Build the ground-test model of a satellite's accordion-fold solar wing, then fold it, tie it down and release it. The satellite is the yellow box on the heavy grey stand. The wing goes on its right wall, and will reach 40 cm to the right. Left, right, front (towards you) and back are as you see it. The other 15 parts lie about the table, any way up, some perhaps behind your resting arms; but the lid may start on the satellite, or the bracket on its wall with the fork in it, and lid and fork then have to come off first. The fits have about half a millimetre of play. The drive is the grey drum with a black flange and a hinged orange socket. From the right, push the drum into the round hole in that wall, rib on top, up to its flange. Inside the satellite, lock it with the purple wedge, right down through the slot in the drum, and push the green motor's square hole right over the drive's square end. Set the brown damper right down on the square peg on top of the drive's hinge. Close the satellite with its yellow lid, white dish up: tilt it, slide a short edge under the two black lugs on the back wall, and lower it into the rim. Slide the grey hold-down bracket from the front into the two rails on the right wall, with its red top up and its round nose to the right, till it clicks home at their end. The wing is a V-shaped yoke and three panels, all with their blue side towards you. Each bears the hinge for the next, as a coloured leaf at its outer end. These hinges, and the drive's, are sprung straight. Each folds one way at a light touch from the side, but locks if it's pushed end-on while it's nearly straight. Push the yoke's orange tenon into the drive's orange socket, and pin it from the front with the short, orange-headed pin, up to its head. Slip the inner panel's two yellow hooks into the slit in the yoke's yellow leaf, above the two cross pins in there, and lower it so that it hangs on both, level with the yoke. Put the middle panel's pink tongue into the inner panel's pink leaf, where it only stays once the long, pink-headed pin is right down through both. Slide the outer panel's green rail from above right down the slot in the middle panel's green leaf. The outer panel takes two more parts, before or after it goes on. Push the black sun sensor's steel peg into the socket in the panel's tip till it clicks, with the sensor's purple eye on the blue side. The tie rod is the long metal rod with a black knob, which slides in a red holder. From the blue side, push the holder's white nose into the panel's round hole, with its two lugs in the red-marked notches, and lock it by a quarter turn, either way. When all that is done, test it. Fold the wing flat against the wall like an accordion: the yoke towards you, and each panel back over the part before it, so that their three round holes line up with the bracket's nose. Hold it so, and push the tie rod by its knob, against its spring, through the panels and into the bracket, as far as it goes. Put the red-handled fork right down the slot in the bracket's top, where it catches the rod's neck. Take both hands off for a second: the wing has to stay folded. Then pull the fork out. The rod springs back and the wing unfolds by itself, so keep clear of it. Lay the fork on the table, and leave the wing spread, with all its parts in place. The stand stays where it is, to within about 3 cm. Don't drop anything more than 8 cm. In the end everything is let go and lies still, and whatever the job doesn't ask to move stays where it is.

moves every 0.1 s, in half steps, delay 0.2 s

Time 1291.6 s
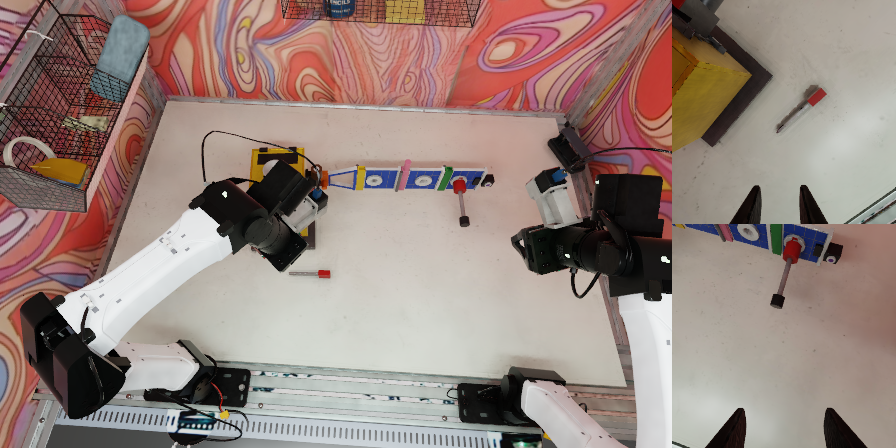C562 R581652325485582555596500527046 L478674330518595526570506429024

L508464511516484471500
L511468514513490478500
L513470515511494482500
L515472514511496484500
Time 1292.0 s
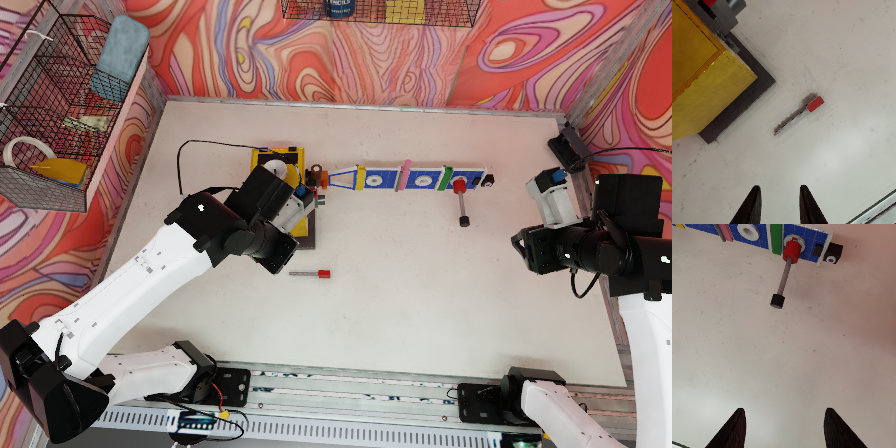C562 R581652325485582555596500527046 L477672329525592531576502435024

L515474514512496486500
L513474515513496488500
L513474515513498488500
L512474513512498489500
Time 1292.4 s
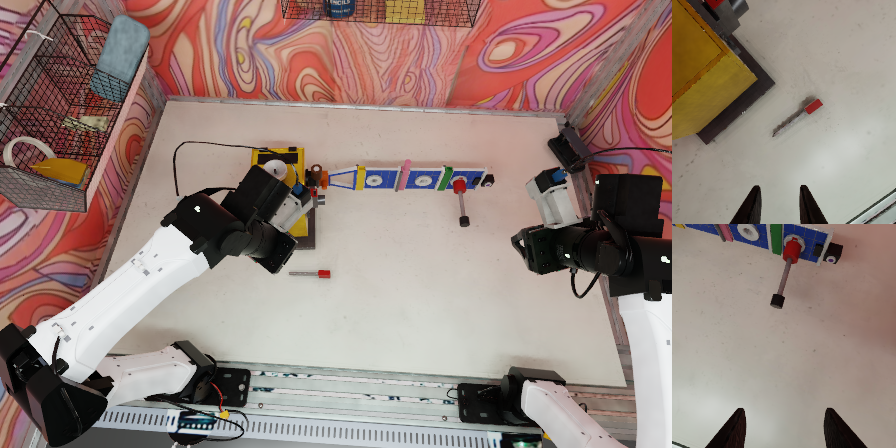C562 R581652325485582555596500527046 L477671329526591531577500436024

L512476513512498489500
L512476513512498489500
L512476513512498489500
L512476513512498489500
L512476513512498489500
L510478510510498490500
L508482507507498492500
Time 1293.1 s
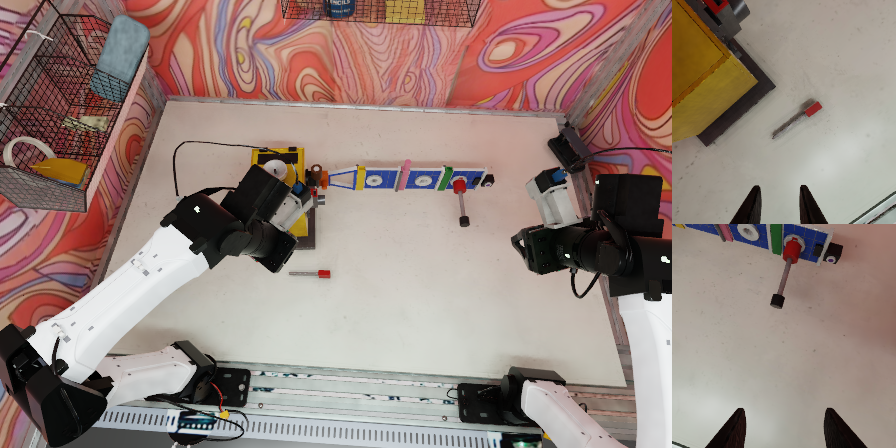C562 R581652325485582555596500527046 L477671330527591533577500436024

L505490504505500496500
L504494502
L504496502
L504496502
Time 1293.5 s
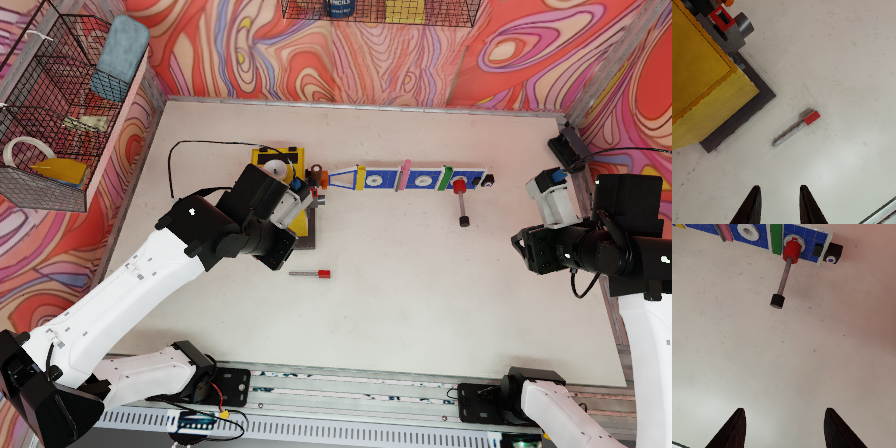C562 R581652325485582555596500527046 L478669331529589536578500437024

L504496502
L503496500
L503496500
L503496500
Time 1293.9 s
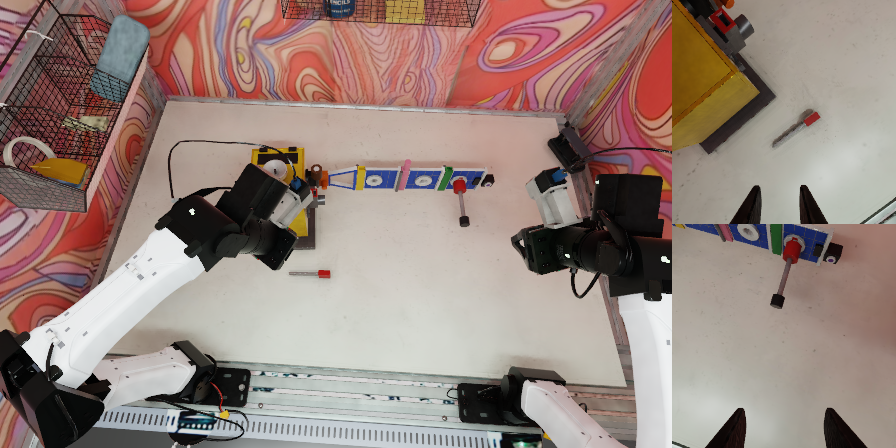C562 R581652325485582555596500527046 L478668331530588536578500437024

L503496500
L503496500
L501496502
hold
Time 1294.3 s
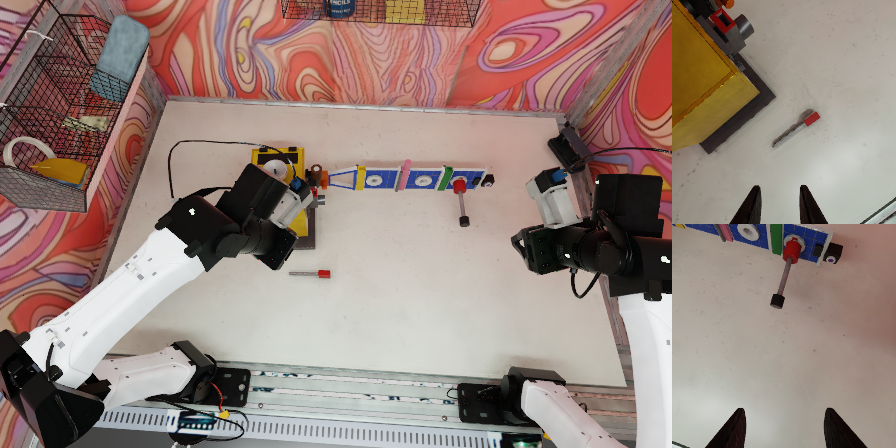C562 R581652325485582555596500527046 L478668331530588536578500437024

hold
hold
hold
hold
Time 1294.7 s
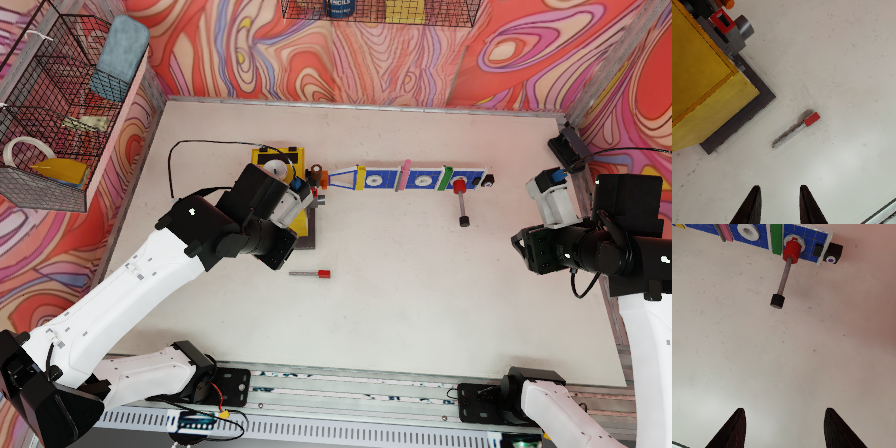C562 R581652325485582555596500527046 L478668331530588536578500437024

done
